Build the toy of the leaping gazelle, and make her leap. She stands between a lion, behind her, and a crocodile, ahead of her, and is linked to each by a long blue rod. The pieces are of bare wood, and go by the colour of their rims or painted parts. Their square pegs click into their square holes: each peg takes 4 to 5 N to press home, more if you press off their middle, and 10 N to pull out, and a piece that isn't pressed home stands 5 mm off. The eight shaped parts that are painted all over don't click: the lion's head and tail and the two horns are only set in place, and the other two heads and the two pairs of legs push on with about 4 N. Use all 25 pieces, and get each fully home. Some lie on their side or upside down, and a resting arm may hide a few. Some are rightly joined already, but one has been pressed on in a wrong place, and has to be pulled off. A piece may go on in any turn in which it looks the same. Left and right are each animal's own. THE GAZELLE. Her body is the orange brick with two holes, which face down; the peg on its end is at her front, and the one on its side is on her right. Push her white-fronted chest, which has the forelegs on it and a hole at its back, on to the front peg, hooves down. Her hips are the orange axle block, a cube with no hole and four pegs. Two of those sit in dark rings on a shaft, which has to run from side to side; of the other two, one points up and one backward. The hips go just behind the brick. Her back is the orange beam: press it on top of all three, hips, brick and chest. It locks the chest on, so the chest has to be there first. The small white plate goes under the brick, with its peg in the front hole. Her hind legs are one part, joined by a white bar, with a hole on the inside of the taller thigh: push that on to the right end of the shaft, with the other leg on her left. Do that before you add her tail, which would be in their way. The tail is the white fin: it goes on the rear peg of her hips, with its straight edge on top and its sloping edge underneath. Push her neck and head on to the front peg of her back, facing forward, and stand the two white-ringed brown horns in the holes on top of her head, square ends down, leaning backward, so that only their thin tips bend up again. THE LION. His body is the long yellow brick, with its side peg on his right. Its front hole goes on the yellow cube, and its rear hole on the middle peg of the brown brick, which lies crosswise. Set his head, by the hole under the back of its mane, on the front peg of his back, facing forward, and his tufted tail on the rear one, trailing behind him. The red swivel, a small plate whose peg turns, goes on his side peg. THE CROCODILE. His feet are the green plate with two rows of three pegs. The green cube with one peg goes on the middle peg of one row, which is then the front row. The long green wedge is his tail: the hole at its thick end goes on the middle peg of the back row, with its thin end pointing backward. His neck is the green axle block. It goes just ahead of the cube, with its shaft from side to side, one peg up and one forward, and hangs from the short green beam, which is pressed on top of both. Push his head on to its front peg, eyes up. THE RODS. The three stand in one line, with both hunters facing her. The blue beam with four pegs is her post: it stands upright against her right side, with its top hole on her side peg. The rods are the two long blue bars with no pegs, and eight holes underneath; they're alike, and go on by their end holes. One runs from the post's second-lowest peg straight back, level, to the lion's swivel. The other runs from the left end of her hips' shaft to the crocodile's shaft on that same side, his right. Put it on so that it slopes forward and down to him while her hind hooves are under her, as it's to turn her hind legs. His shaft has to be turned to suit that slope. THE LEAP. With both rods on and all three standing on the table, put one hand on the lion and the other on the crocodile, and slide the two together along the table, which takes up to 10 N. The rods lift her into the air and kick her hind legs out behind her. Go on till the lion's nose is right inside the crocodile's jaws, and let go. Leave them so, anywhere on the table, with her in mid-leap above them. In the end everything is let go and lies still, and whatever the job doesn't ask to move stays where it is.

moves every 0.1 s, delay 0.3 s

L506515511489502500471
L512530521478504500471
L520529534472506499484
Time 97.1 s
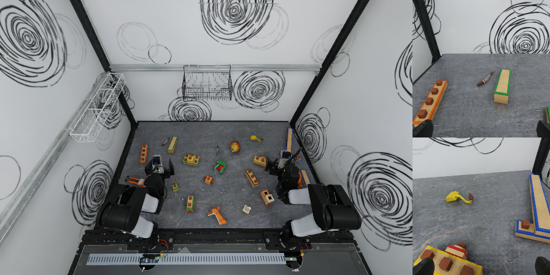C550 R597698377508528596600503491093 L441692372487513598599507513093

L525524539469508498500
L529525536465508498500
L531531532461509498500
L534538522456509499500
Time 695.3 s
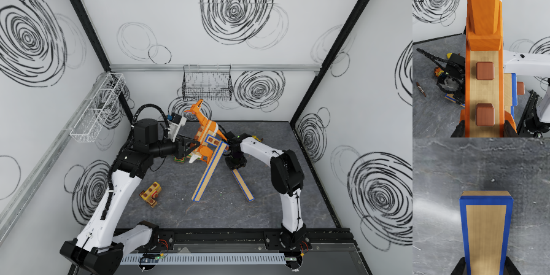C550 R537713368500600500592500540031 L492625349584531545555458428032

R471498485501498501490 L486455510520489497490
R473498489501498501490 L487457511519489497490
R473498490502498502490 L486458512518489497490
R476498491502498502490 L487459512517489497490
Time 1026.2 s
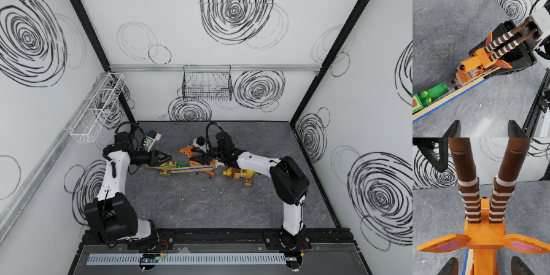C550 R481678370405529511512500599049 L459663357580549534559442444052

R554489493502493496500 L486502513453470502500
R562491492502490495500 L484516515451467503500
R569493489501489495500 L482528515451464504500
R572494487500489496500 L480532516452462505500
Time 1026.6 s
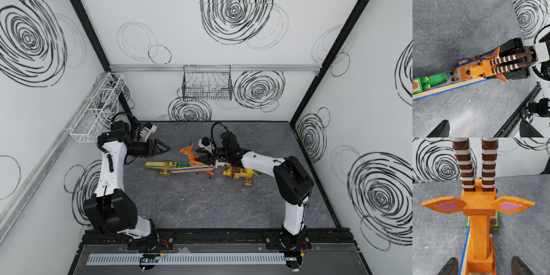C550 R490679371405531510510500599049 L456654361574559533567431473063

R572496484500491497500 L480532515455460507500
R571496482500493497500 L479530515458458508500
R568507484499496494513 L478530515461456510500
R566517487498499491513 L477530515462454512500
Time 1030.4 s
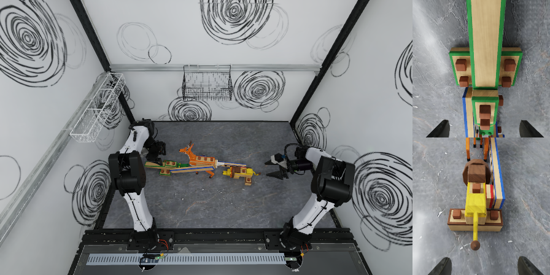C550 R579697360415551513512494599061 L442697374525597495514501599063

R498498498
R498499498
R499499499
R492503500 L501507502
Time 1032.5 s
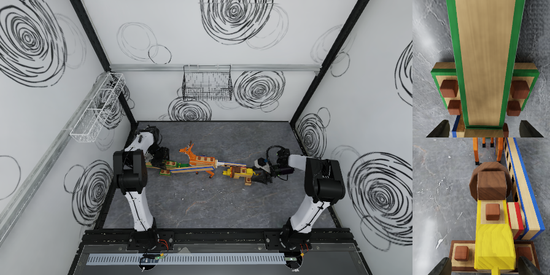C550 R561708358414550508510503599061 L445709374525597496513501599063

R500493506504501501500 L501505499
R500493506504501500500 L501505499
R500493506504501500500 L501505499
R500493506504501500500 L501503499
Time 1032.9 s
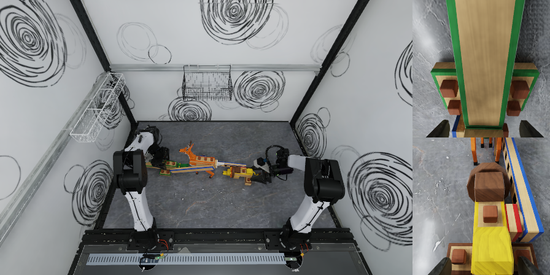C550 R561708359414550508511503599061 L445710374525597496513501599063

R500493506504501500500
R500493506505501500500
R500493505504501500500
R500496503
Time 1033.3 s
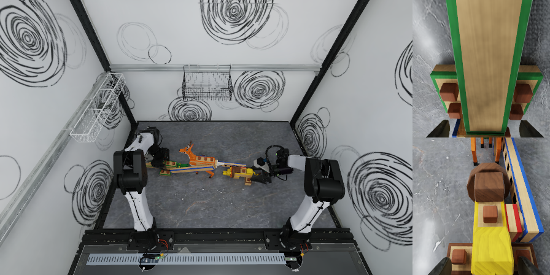C550 R561708359414550508511503599061 L445711374525597496513501599063

R499498502
hold
hold
R500499501501500501460 L500500500500500500460
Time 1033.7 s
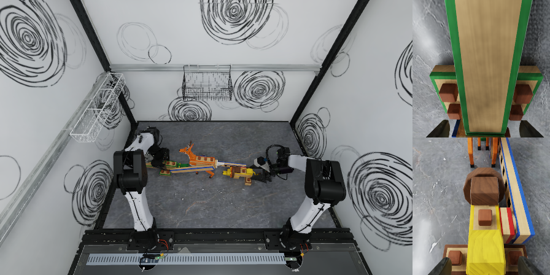C550 R561707360414550510512500599061 L445711374525597496513501599063

R500499501501500501460 L500500500500500500460
R500499501501500501475 L500500500500500500474
R500499500501500501487 L500500500500500500487
R500499500501500501488 L500500500500500500487
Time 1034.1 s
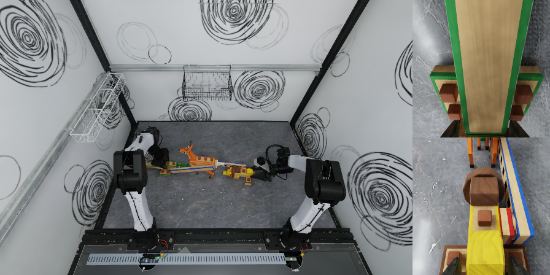C550 R561707360414550510512500599031 L445711374525597496513501599032

R500499500501500501488 L500500500500500500487
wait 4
R497497500500498502490 L507497497499500496490
R494494500500497504490 L514494495498499493490
R491492499500497506490 L521493493497500490490
R488489498500496508490 L529492491496501486490
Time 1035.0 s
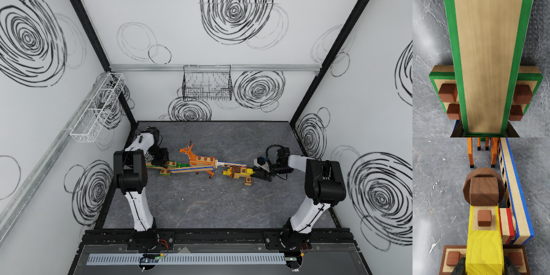C550 R561707360414550510512500599031 L445711374525597496513501599032

R486490500500496507490 L530492491497501488490
R483490500500496506490 L532493492497501489490
R481491501500497506490 L534493492497501490490
R478492502501497505490 L535493492498501491490
R476492502501497505490 L539494492498500491490
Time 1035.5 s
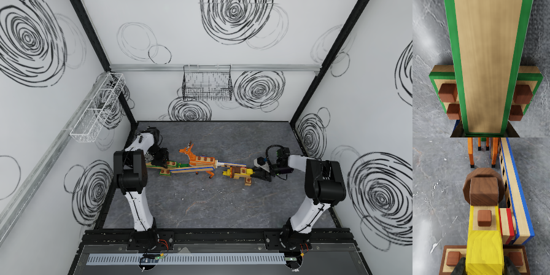C550 R561707359414550510511500599031 L445711374525597496513501599032

R476493501501497504490 L540494493498500491490
R474493501501498504490 L541495493498500491490
R474493501501498503490 L541495494499500491490
R473493502501499503490 L541495495499500491490
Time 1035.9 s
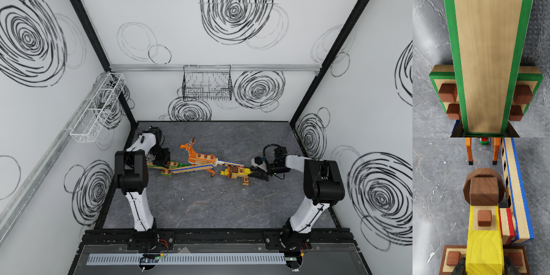C550 R556707360413549509510500599031 L448711374523597496513501599032

R473494504 L542495495499501491490
R473494504 L542495495500500492490
R473494505501499501490 L541495496500500492490
R474495506 L540495496500500492490
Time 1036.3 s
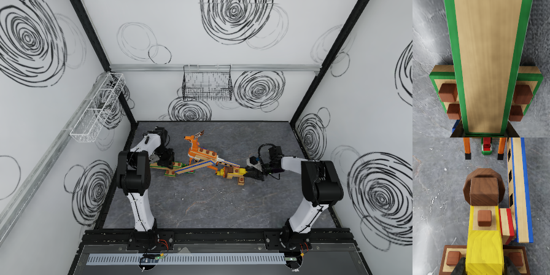C550 R550707360413548508509501600031 L455711373522597495513502599032

R475496506 L539495497500500492490
R476496506 L537495497500500492490
R477496507 L535495497500500492490
R479496508503501501490 L533495498500500492490
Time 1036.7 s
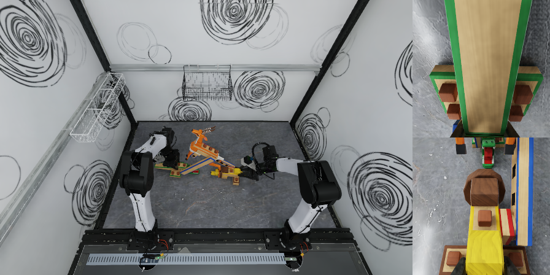C550 R543707360413548506508502600031 L462711372522597495513502599032

R481496508503501501490 L531495499501500492490
R483496508503501501490 L529495500501500492490
R485496509504500501490 L527496500501500493490
R488496509504500501490 L524496500501501493490
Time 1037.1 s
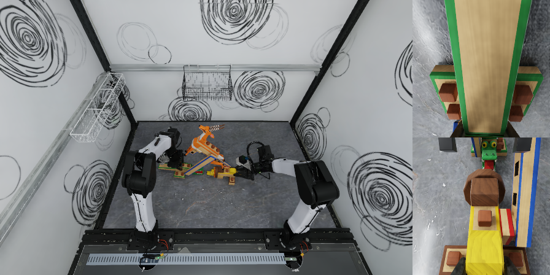C550 R537707361413548506509502600031 L467711371522597495513503599032

R490496508504500501490 L522496501501501493490
R488493507505498503490 L527494500501502489490
R486490506506497504490 L533492500501503486490
R484487505507495506490 L540490499501504483490
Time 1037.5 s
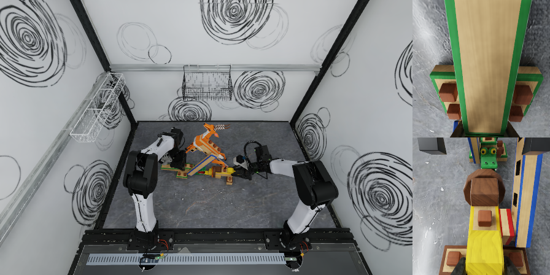C550 R535706361413549507509503600031 L470711370522597495512503599032

R483485505508494507490 L543488499501505481490
R482483505508494508490 L544486498500505480490
R480481504509493509490 L548485498500505478490
R480481504509493509490 L547485498500505478490
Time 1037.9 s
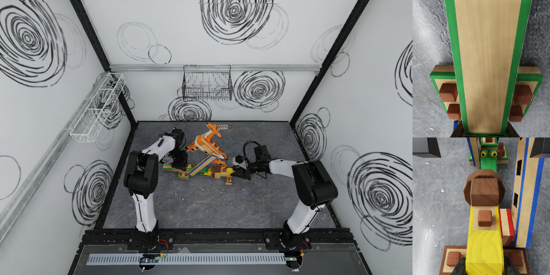C550 R534706361413549507509503600031 L471711370523597495512502599032

R480481505509493509490 L547485498500505478490
R485485506508495507490 L537488499500504483490
R488489507507497505490 L529490500501503486490
R490491508506498504490 L523492501501502489490
R492493508505498503490 L519493501501502491490
R493494508505499502490 L517494502501501492490
R494495509505499502490 L514495502501501493490
R496497509504500501490 L511495502501501494490
R497498509504500501490 L508496502501500496490
R498499509504501500490 L505497503501500497490
R499500510503501499490 L502497503501500498490
R500501510503502499490 L500498503501499499490
R500501510503502499490 L500498503
R500501510503502499490 L500498503
R500501510503502499490 L500498503
R500501510503502499490 L500498503
R500501509503502499490 L500498503
R500501509503502499490 L501498502
R500501509503501499490 L501498502
R500501509503501499490 L501498502
R499501509503501499490 L502498502
R499501509503501499490 L502498502
R499501509503501499490 L502498502
R500501509503502499490 L501498502
R500501509503501499490 L501498502
R500501509503501499490 L501498502
R499501508503501499490 L502498502
R499501508503501499490 L502498502
R499501508503501499490 L502498502
R500501509503501499490 L501498502
R500501509503501499490 L501498502
R500501509503501499490 L501498502
R499501508503501499490 L502498502
R499501508503501499490 L502498502
R499501508503501499490 L502498502
R500501508503501499490 L501498502
R500501509503501499490 L501498502
R500501509503501499534 L502498502501500499534
R500501508503501499534 L502498502501500499534
R500501507502501499522 L500498501501500500523
R501502503 L498499499
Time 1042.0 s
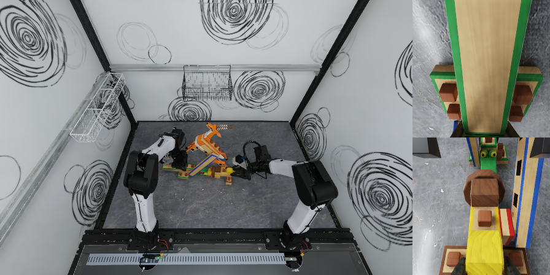C550 R534706361413549507509502600042 L472711370524597495512502599042

R501503501 L497499498
R501504501 L497499498
R513499491496499498500 L492491492496502503500
R524495482493497498500 L487483488494502504500
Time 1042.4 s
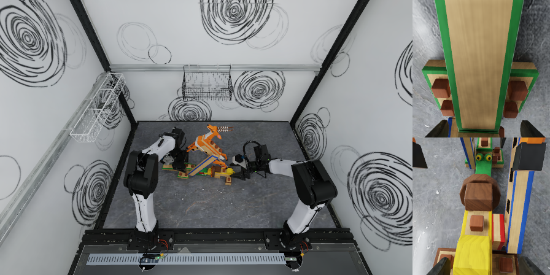C550 R534706363413548509509499600063 L473711371526597496511501599065

R525494479492496498500 L486481486493502504500
R530483479494496500500 L483476489494502504500
R531475480496495501500 L482472492494503504500
R528475482497496501500 L484473494496503504500
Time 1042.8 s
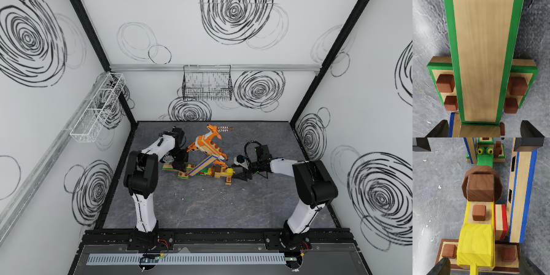C550 R539707361414550507510503599063 L472708371525597495511503599065

R530474479498496502500 L482476502496504504500
R531474474497496502500 L480482506494504504500
R530475473497496502500 L480486509494504504500
R527475476498498503500 L478491512494504504500
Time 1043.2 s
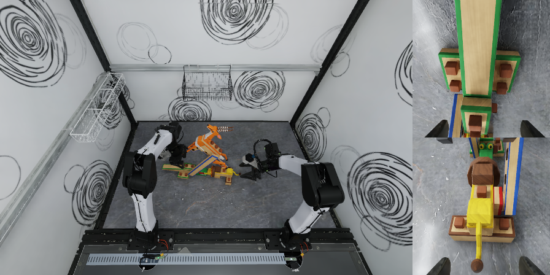C550 R547702360414551506509503600063 L470700373525597495510503599065

R521477477498498503500 L478495509494504504500
R517479479497499503500 L478496510494504503500
R512481482497499503500 L481498504494503503500
R505484486498499503500 L484499500495503503500
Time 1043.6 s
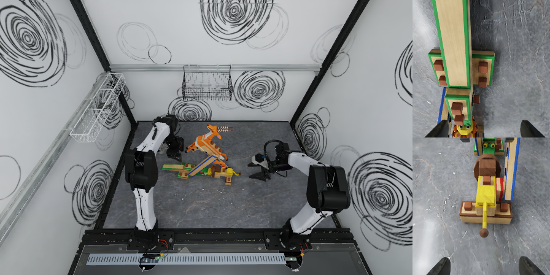C550 R558697356414551507509501600063 L466694382525597495511502599065

R501487488497499503500 L486501498495503503500
R499488491497500503500 L487501500496503503500
R499489493497500503500 L487502501497502503500
R499489494498501503500 L488502500497502503500
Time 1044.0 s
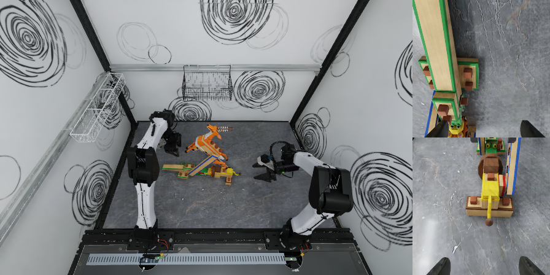C550 R562695355414551507509500600063 L463693386526597495511503599065

R499490494498501503500 L488502499497502503500
R499490495498501502500 L488502500497502503500
R499491495498501502500 L488503500497502503500
R499491494497501502500 L489503497497502504500
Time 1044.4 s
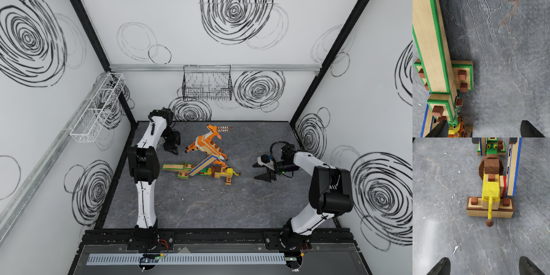C550 R562694355414551507509500600063 L461693389526597496510501599065

R499491494497501502500 L491504495496503504500
R499490493497501502500 L492503493496503503500
R499490493497501502500 L492503493496503503500
R499491493497501502500 L492504492496503503500
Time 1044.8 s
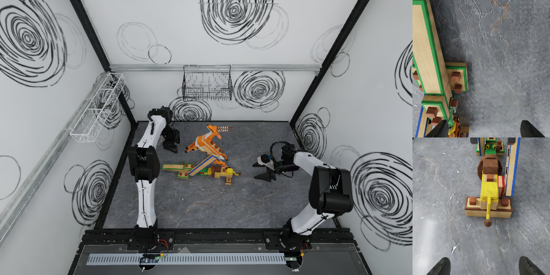C550 R562694355414551508509499600063 L461693391526597497510501600065

R499491493497501502500 L492504493496502503500
R499491493497501502500 L492504493497502503500
R499491492497501502500 L492504493496502503500
R499491492497500502500 L492504493496502503500
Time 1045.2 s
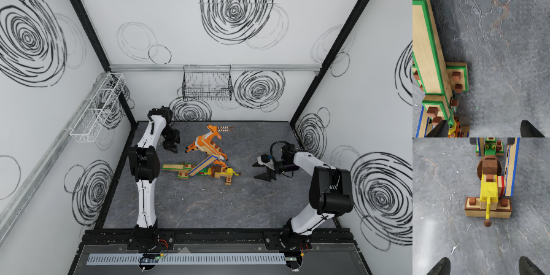C550 R562694355414551508509499600063 L461692391526597497510501599065

R499492492497500502500 L492504493497502503500
R499492492496500502500 L492504493496502503500
R499492492496500502500 L492504493496502503500
R499492492496500502500 L492504493497502503500
R499492492496500502500 L492504493496502503500
R499492492496500502500 L492504493496502503500
R499493493497500502500 L492504493496502503500
R499494494498500502500 L492504493496502504500
R500495496 L492504493497502504500
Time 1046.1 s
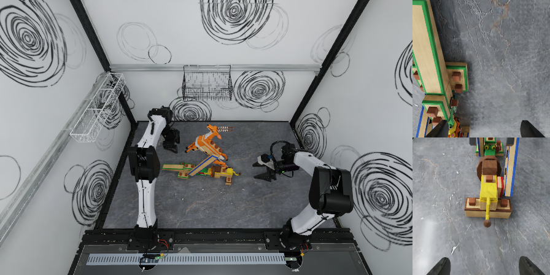C550 R562694355414550508509500600063 L461692391526597497510501599065

R500497497 L493503494497502503500
R500497498 L493503495498502503500
R500497498 L493503495498502503500
R500497498 L493503495498502503500
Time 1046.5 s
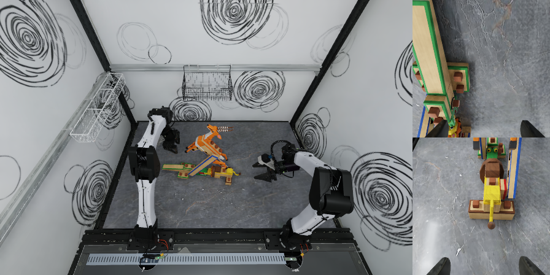C550 R561693354413550507509502600063 L460693391525597496510502599065

R500498498 L493503495498502503500
R500497498 L493503495498502503500
R500498498 L493503495498502503500
R500498498 L493503495497502503500
R500498498 L494502495497501503500
R500498498 L494502495497501502500
R500498498 L495502497
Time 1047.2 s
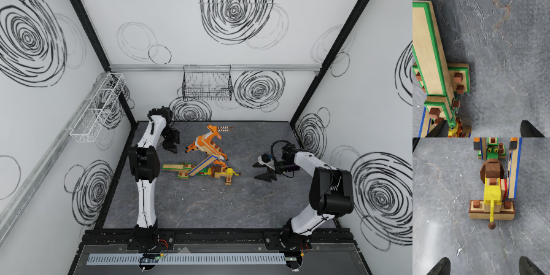C550 R561693354413549507509502600063 L460693391525597496511502599065

R500498498 L495502498
L496501498
L496501498
L496501498
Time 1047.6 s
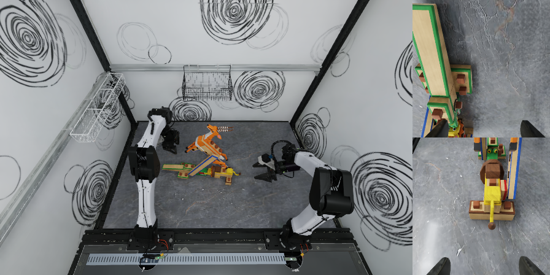C550 R561692354413549507509502600063 L460693390525597494511503599065

L496501498
L496501498
